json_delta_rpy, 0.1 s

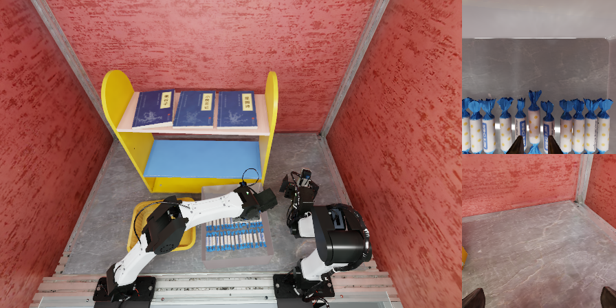R 372 -344 115, 95 -21 -23, -23 -97 -5, 93. L 253 -113 50, 35 2 -94, 7 -100 0, 20. Camera -118 -62 887, 63 0 -77, -1 -100 -1

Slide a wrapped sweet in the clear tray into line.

{"left": {"position": {"x": -0.3, "y": 0.6, "z": -1.6}}}
